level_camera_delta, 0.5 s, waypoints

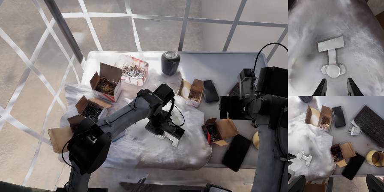R 288 600 272, 3 89 45, 100 -1 -4, 92. L 71 827 266, 34 92 -20, -58 3 -81, 33. Camera 903, -2 88 47, 100 2 0

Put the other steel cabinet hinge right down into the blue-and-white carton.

R500500500500500500500 L532549495476494475501
